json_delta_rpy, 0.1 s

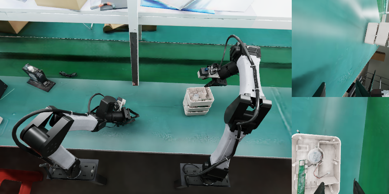R 408 -305 199, 11 50 -86, 97 13 20, 36. L 265 42 53, 25 -81 -53, 17 -51 85, 38. Camera -100 -19 884, 51 1 -86, 4 -100 1

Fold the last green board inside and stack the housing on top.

{"right": {"position": {"x": -0.1, "y": 0.0, "z": 0.7}, "rotation": {"roll": -0.1, "pitch": -0.2, "yaw": -0.2}, "grip": 0.40}}
